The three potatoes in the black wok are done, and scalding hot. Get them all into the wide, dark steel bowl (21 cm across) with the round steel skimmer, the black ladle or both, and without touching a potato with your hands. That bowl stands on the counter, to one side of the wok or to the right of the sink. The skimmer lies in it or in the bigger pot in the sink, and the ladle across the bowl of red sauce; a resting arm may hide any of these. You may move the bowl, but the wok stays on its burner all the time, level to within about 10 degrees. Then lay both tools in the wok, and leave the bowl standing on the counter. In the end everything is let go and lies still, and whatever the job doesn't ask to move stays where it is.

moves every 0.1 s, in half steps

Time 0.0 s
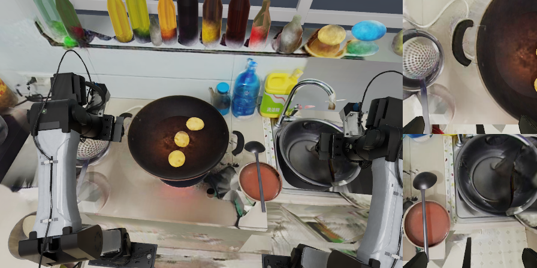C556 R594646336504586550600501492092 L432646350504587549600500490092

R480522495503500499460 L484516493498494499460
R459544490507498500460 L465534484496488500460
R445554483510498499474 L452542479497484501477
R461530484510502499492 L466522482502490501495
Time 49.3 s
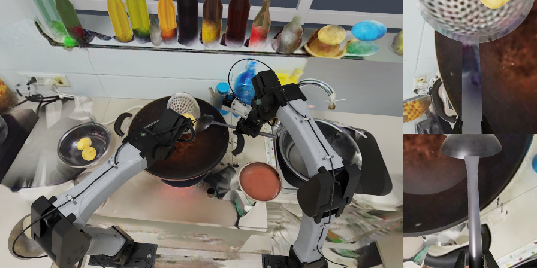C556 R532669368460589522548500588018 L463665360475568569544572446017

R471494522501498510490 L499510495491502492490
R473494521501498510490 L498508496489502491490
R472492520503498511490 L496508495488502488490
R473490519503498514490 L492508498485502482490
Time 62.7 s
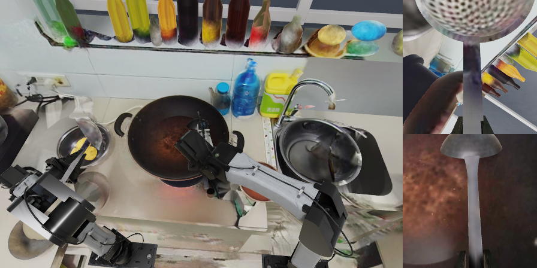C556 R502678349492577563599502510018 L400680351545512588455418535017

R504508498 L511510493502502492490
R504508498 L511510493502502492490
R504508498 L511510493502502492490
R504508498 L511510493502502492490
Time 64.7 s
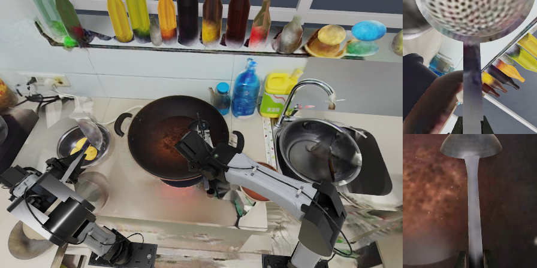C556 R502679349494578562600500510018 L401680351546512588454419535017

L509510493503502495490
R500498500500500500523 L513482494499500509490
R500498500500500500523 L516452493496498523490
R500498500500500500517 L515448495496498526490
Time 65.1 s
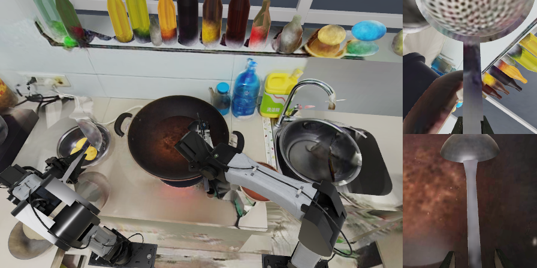C556 R503679349494577563600500509039 L402676350544516588458417536017

L513436498495500536490
L515440498487500537490
L514462499491500532490
R499482483 L512456503494500541490
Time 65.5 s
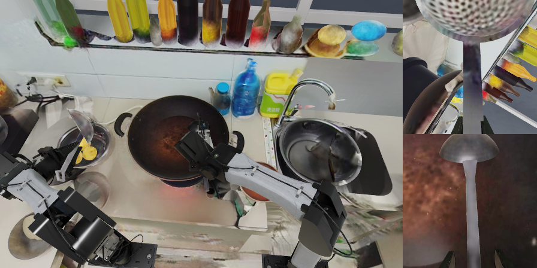C556 R503679349495578563600499509039 L403664349539527588471413539017

R501462468 L516456500487500541490
R506436462 L520446502484498546490
R511408467507500511500 L517440503486498555490
R536392486512502514500 L515446502483496555490
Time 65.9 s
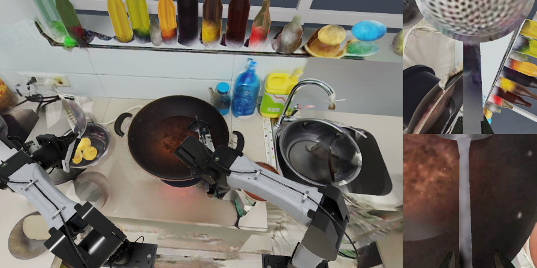C556 R506675342498581559599495511039 L407653350531540586492411545017

R558392500512502514500 L512454500480496553490
R571406510510502511500 L509466501481494552490
R576418517507500509500 L507474500484496551490
R561436515503496507500 L504486498484496542490
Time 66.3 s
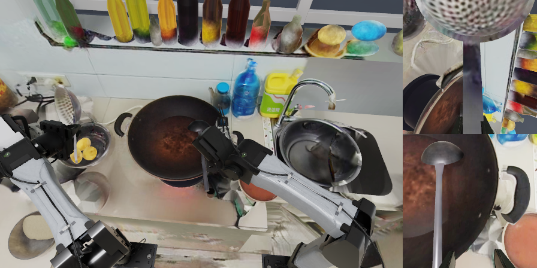C556 R518663342497578562600498507039 L411643350520552583513414550017

R531456507501492505500 L522492494485500545490
R506468501501492505500 L542496492485504549490
R497476501501492505500 L563502488487508548490
R496476502503494507500 L562506486490508548490
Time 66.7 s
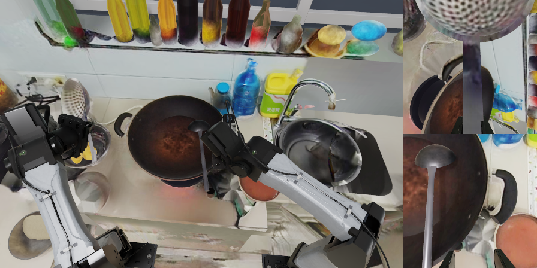C556 R520662342497579562600497508039 L423640350515558580534421551017

R496474502503494507500 L552514487490504541490
R496474502503496507500 L548528489488502535490
R496474502503496507500 L548540494488500532490
R496474502502496508500 L551546493486500531490
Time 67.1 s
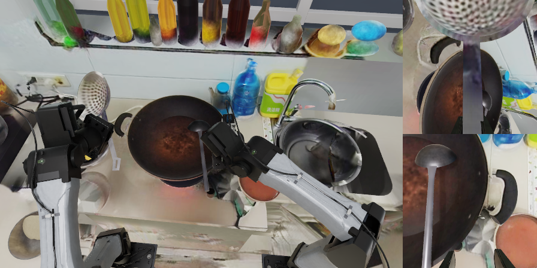C556 R520662342497579562600497509039 L438639347515560578553428546017

R496474502502496508500 L523546497487494525490
R496476502503496507500 L521546501489492526490
R498474503503496507500 L532548501490496529490
R498474503503496507500 L549548499491502532490
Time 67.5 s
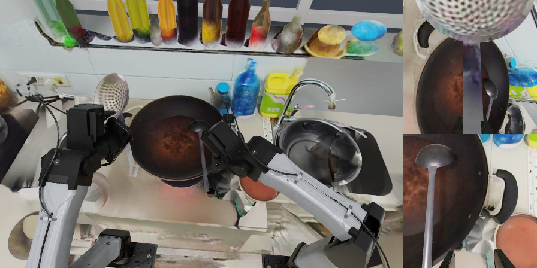C556 R520662342497579562600497509039 L450641346515563576563435542017

R498474503503496507500 L524542503494496526490
R498474503503496507500 L519548507493494531490
R498474503503496507500 L531554507492498537490
R499480502503496507500 L539556509491502539490
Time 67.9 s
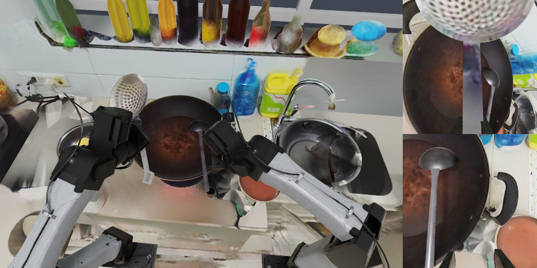C556 R520660343495578562600498510039 L460643344516565574573441536017

R500486500 L536564510492506544490
R500490500 L535568507494508550490
R499496502 L528576507494514553490
R499496502 L520582510496518558490
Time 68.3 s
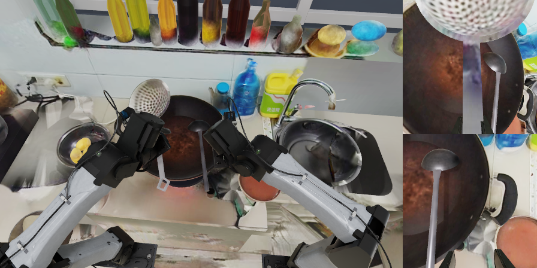C556 R520659343494578562599499511039 L470650344514570570585455528017

R499496502 L497588512497520559490
R499496502 L487590513499524560490
R499496502 L471594513498526562490
R499496502 L465594512497530563490
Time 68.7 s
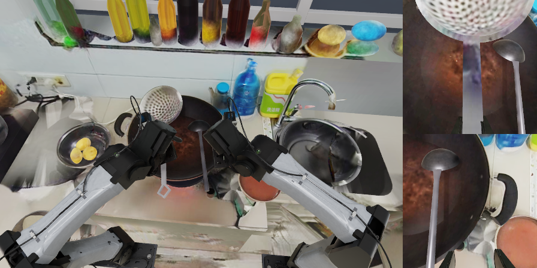C556 R520659342494578562599499511039 L472661345510573568595473515017

R499496502 L467570508498522550490
L465564507500518547490
L466560510502516540490
L463564508499514541490
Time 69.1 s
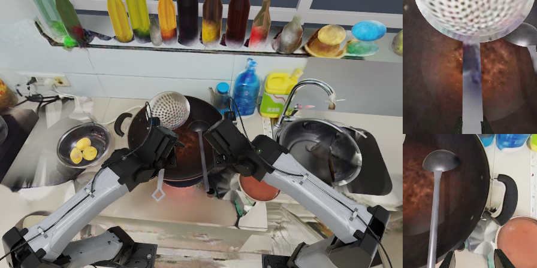C556 R520659343493578563599500511039 L471669346508574566599488502017

L464554506499510537490
L470548503500504528490
L473544503501500522490
L471544501500496519490
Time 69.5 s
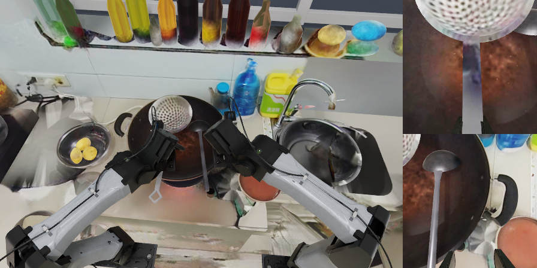C556 R520659343493578563599500511039 L471673346506575566600494497017

L471536501500496519490
L471534501501494517490
L473536503502494515490
L472540500501494514490
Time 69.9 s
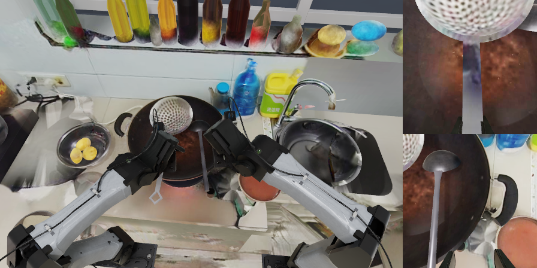C556 R520659343493578563599500511039 L471675346507575566600495496017

L470538499500494516490
L472532500500494516490
L474526501501494514490
L474524501501494514490
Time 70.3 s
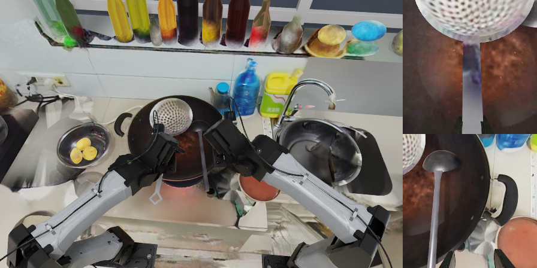C556 R520659343493578563599500511039 L470677346506575566600495496017

L472526500501494514490
L472526500501494514490
L472524500501494514490
L474524501501494514490
L474524501501494514490
L474524501501494514490
L474524501501494514490
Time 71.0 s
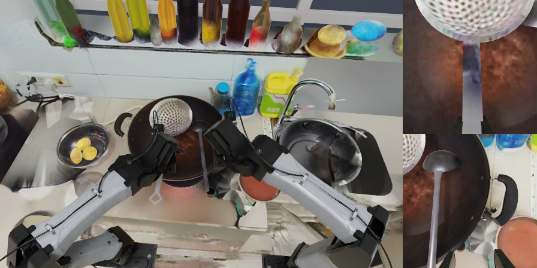C556 R520659343493578563599500511039 L470677346506575566600495496017

L474524501501494514490
L477518500501494514490
L483508501503494511490
L489504503503496507490
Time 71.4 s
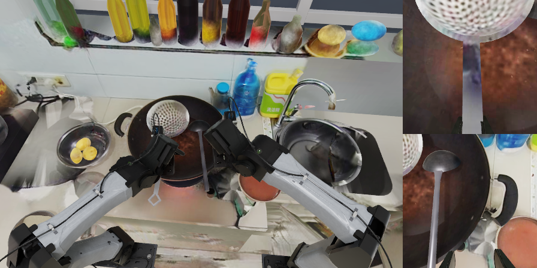C556 R520659343493578563599500511039 L468679346501575566600500498017

L493504500
L496504500
L496504500
L496502500
L496504500
L496502500
L496502500
hold
L496502500
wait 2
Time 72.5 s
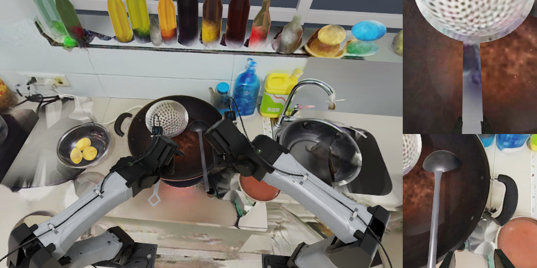C556 R520659343493578563599500511039 L467680346500575566600501499017

hold
hold
hold
hold
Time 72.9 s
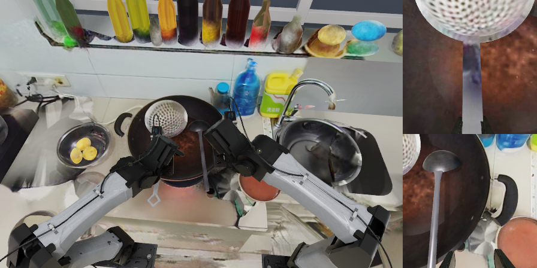C556 R520659343493578563599500511039 L467680346499575566600502499017

hold
L503500499500500500524
L503500499500500500524
L503500499498500499518
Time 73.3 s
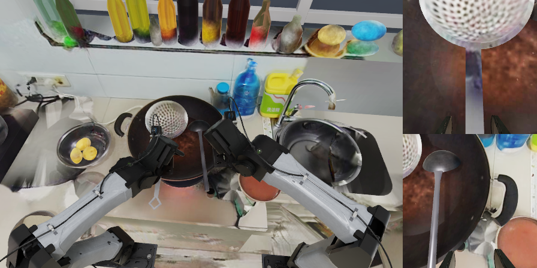C556 R520659343493578563599500511039 L466679347499574568600502500039

L504506498
L505506496
L505506496
L505506496
L505506496
L506486478
L506468462
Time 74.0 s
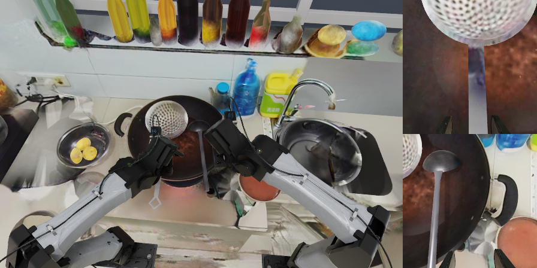C556 R520659343493578563599500511039 L465679344497575566600504499039

L508438451
L512412456505498491500
L512396456506496490500
L511390458505494491500
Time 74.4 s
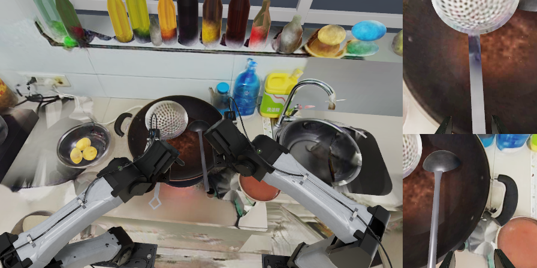C556 R520659343493578563599500511039 L466667335498576565600506496039

L510420476505494491500
L509456496505492491500
L504490500500494496500
L505496499
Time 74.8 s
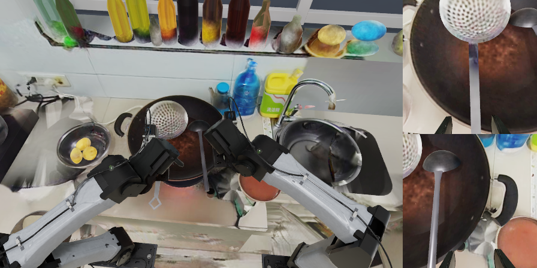C556 R520659343493578563599500511039 L466660334499574567600503499039

L505496499
L507496497
L507496497
L507496497
L505496499
L505496499
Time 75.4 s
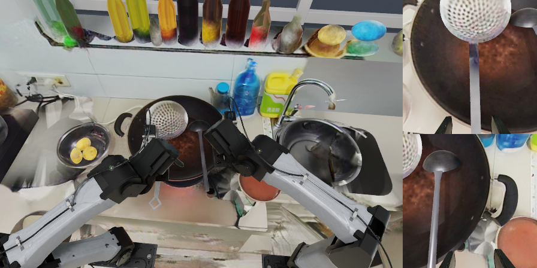C556 R520659343493578563599500511039 L466660333499574567600502499039

L507496500
L507498500
L507496500
L505496499
L505496499
L505496499
L505496499
L505496499
L504498500
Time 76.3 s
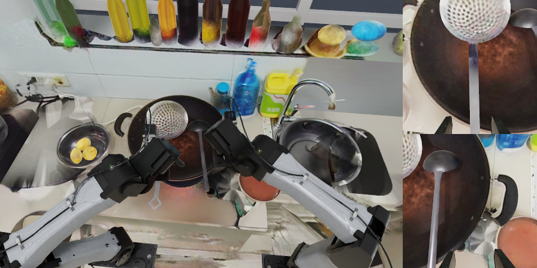C556 R520659343493578563599500511039 L467660333499574567600502499039

L504500500
hold
hold
hold
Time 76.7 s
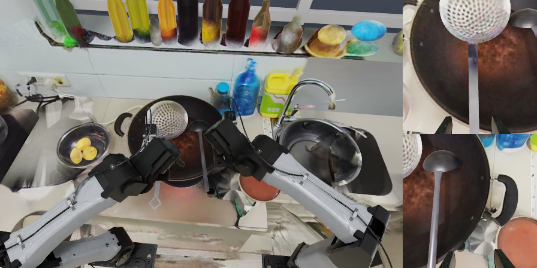C556 R520659343493578563599500511039 L467660333499574567600502500039

hold
hold
hold
hold
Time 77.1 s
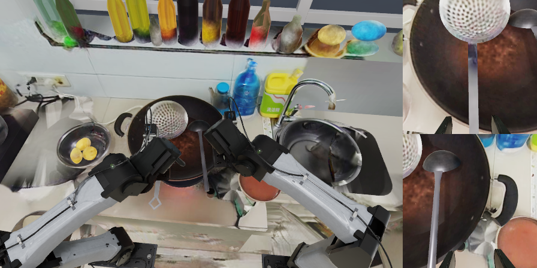C556 R520659343493578563599500511039 L467660333499574567600502500039

hold
hold
hold
hold
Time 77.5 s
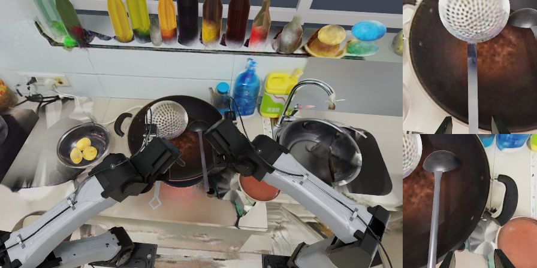C556 R520659343493578563599500511039 L467660333499574567600502499039

done
